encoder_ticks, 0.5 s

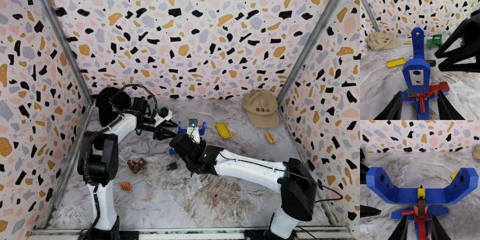R joints 58 101 76 -24 48 39, 340 0 192, 88 -2 -48, -2 -100 2, 29. L joints -10 116 87 -37 72 64, 391 67 182, -5 -96 -27, -100 5 -1, 47. Camera -139 70 867, 65 -3 -76, -2 -100 3
2708,3192,2912,1778,2592,2489,29,1929,3363,3035,1627,2866,2781,47

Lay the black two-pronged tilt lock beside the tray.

2625,2999,2878,1693,2433,2339,30,1943,3275,2945,1566,2730,2786,48
